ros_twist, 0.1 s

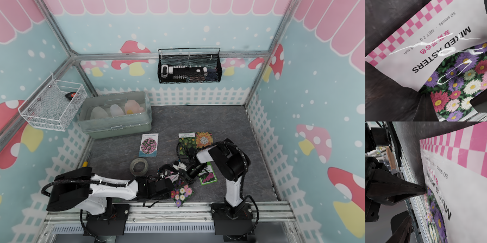R 115 -43 29, -57 69 -45, 23 -39 -89, 40. L 92 14 15, 22 -38 -90, -3 -92 39, 0. Camera -119 -58 889, 62 -1 -78, -1 -100 0

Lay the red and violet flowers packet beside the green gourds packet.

right_twist: {linear: {x: -0.004, y: 0.005, z: 0.005}, angular: {x: -0.03, y: 0.03, z: -0.01}}
right_gripper: {position: 0.018}
left_twist: {linear: {x: -0.005, y: 0.006, z: 0.020}, angular: {x: 0.00, y: 0.00, z: 0.00}}
left_gripper: {position: 0.000}
